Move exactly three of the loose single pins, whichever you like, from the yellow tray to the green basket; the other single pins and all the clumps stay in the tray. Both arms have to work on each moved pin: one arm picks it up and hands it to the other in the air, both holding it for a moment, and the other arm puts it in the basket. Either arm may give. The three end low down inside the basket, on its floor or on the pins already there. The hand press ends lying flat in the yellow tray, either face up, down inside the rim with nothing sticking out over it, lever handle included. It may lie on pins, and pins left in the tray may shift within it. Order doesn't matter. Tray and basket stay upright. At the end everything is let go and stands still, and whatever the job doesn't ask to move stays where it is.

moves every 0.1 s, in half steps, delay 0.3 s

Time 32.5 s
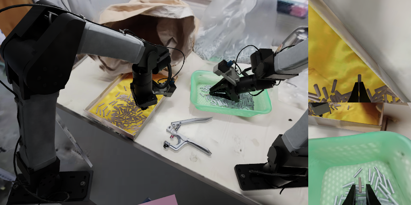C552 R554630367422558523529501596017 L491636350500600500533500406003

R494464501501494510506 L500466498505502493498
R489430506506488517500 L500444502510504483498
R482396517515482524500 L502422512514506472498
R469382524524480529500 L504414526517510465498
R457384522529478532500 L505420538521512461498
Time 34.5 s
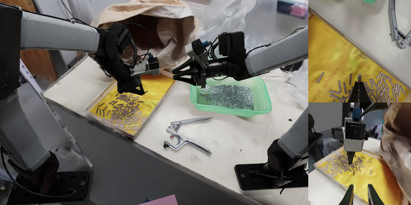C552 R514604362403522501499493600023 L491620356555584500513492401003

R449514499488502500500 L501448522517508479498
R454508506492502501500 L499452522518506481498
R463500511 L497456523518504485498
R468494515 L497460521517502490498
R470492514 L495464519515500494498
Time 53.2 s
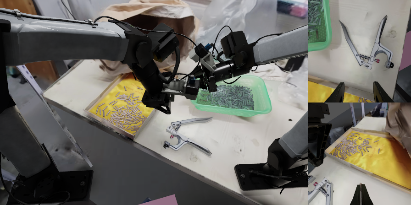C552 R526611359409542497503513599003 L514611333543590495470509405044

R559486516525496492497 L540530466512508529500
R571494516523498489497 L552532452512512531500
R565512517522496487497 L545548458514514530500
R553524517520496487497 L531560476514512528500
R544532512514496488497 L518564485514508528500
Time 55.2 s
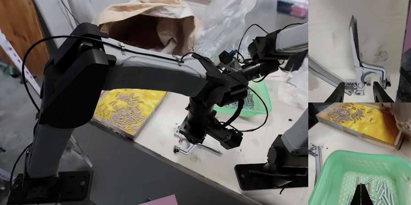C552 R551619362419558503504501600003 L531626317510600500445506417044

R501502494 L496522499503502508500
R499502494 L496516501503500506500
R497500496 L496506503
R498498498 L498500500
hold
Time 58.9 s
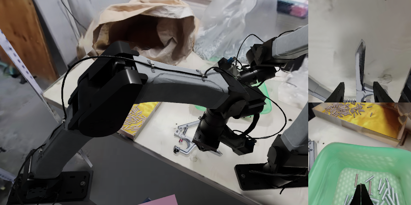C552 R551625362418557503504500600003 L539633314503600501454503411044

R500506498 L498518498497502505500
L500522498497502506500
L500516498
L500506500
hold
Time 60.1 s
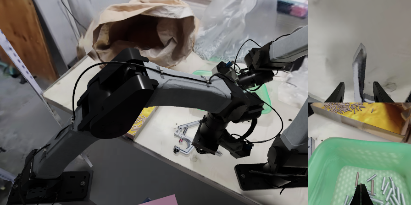C552 R551628362418557503504501600005 L539637313499600500454500411033

L500502498500502500488
L500502498498502500488
R500494500 L498484498
R500486500 L500468498
R498476502 L502442498500500498490
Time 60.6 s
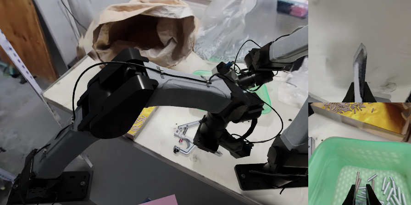C552 R551629362418557502504501600017 L539637313499600500454500411013

R499466504 L508420501501498492490
R499458510506500501500 L515398504504498483490
R500452516508500501500 L515380506505498477490
R501452520510500501500 L513376506507498475490
R499446524514500500522 L496380529506502473490
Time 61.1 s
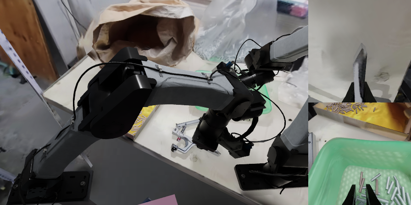C552 R551628360418558500504505600017 L536634313494600499452496412013

R499442522514500500522 L477394552509504475490
R499444522512500500511 L462414558507506481490
R499442522512500500500 L443438572506506487490
R499440522512500500500 L442454575507508489490
R499438522512500500500 L440456575509508489490
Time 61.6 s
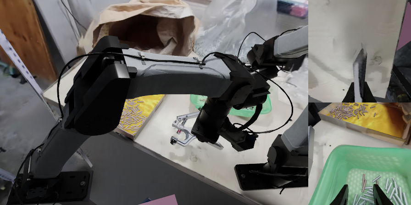C552 R551622359418558500504506600039 L534623315499600500449499414013

R499436522514500500500 L438452579511508488490
R499438520512500500500 L437450581513508488490
R501440520512500500500 L440450579513508488490
R501440520512498500500 L440452581513508488490
R498442518512498500500 L438454581513508490490
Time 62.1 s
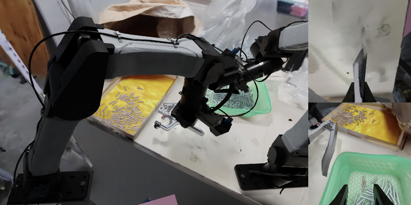C552 R551615360418558500504506600040 L522622326499600497443497418013

R498444518516498500500 L440454579515508490490
R498446518516498500500 L438456579515508490490
R500446516514500500500 L436458579515510490490
R500450516514500500500 L436460575515510492490
R500452514514498500500 L435466570515512492490
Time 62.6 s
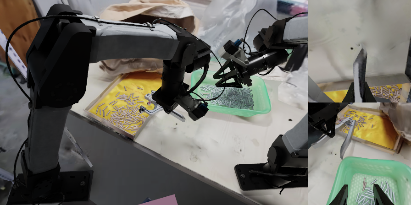C552 R551609360418558500504507600040 L511621338500600497438498422013

R498454514512498500500 L437470569515514492490
R500456516512498500500 L438470565513512494490
R500462514514500500500 L444472560513510494490
R500466514514498500500 L453472551513510494490
R500470512514498500500 L460474544513508494490
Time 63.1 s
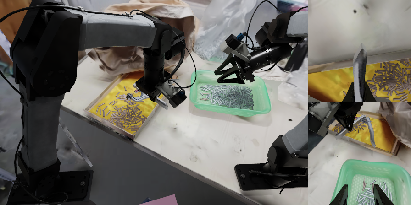C552 R551604361418558500504507600040 L499622352501600499433500426013

R500472514512498500500 L465474537513506494490
R500472514512498500500 L474472530511504494490
R500472514512498500500 L475470526512502496490
R499478510512498500500 L479470525512500496490
R499486504508500501500 L477472525512498496490
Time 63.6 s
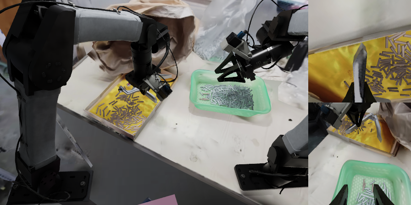C552 R551603361418558500504506600040 L491624359502600500429502430013

R498492502 L478472527512498496490
R498496502 L476474528512498496490
L476476528512498496490
L479476525510498497490
L482476519510496497490
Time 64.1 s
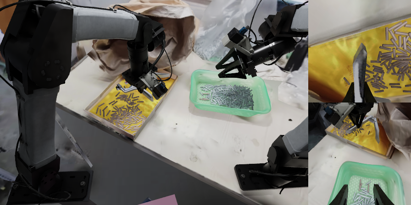C552 R551600362418558503504501600040 L489624362502600501427502432013

L488476516510496497490
L490476514510496497490
L490476514510494497490
L490476514510494497490
L489476512508494497490
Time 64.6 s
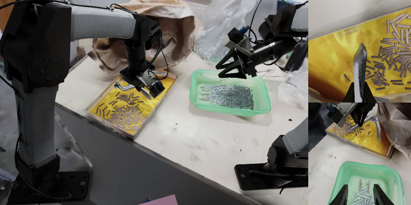C552 R551600362418558503504501600040 L487624363503600501426503433013

L491476509508496497490
L497478506506498497490
L500486502
hold
hold
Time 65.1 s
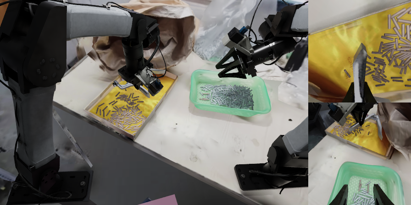C552 R551600362418557503504501600040 L486622365504600504427506432013

hold
L500520500498498502490
L500540500495498505490
L500540498495500505490
L497552494491500507490
L497564492489500508490
L497570492487500508490
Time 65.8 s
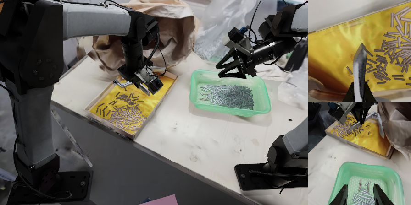C552 R551600362418557503504501600040 L486621366505600507427508432013

L497568490487500510490
L497556490489500508490
L497550492489500508490
L497550490489500508490
L497552492489502508490
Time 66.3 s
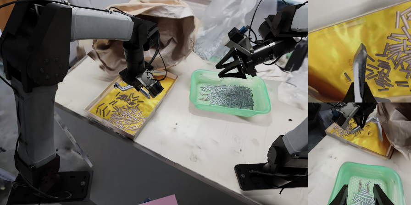C552 R551600362418557503504501600040 L486627366503600505428506431013

L497552492491502507490
L497550492491502505490
L497544490491502505490
L494540489491502507490
L494538489491502505490
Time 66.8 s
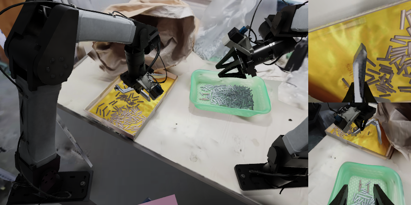C552 R551600362418557503504501600040 L486630366502600503428504431013

L497538490491502505490
L497536490491502505490
L497536490491502505490
L497528492493502505490
L499516494
L500504498
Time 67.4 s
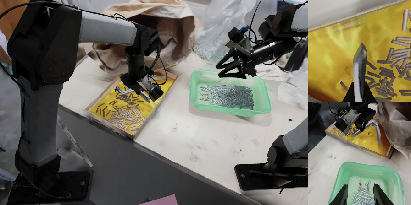C552 R551600362418557503504501600040 L486633366501600502428502431013

hold
hold
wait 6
L500502498500500500524
L502502498500500500524
L500502498500498500518
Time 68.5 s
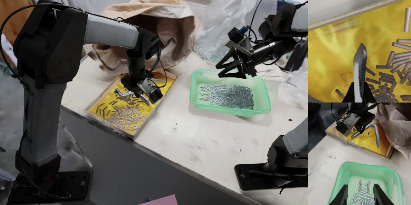C552 R551600362418557503504501600040 L486635365499600500427499432013

hold
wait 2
L500482498504498497500
L500464498509498493500
L500436500513498490500
L502410502514498488500
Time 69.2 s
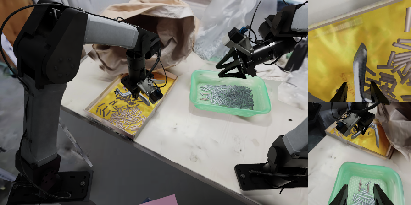C552 R551600362418557503504501600040 L486635365500600500427499432036

L505380505514498488500
L505366505513500490500
L512368514515500490500
L514376516516500488500
L510412511513500490500
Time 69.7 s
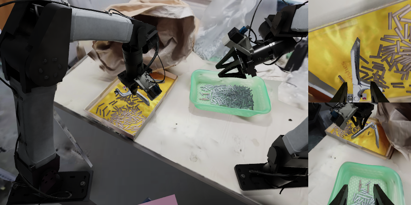C552 R551600362418557503504501600040 L485626364502600503427503432036

L507442507509498493500
L505460505507498495500
L503464506507498495500
L503466506507498495500
L503466506507498495500
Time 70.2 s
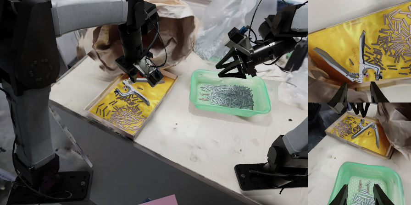C552 R551600362418557503504501600040 L486612365504600507427508432036

L503470504507498495500
L503476504505500495500
L500486502
hold
hold
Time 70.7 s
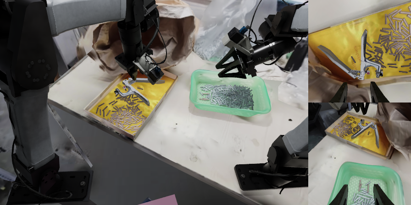C552 R551600362418557503504501600040 L486609366506599509428510432036

hold
hold
hold
hold
hold
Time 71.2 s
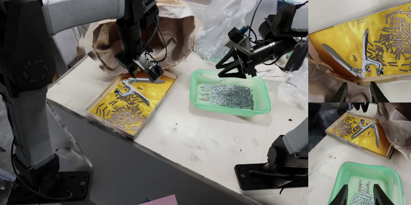C552 R551600362418557503504501600040 L486608366507599510428512432036

hold
hold
hold
hold
hold
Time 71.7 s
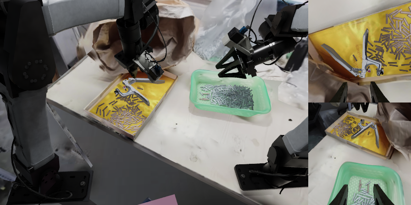C552 R551600362418557503504501600040 L486608366507599510428512432036

hold
hold
hold
hold
hold
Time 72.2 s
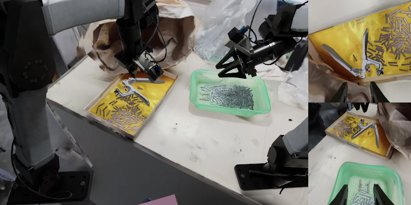C552 R551600362418557503504501600040 L486608366507599510427512432036

done
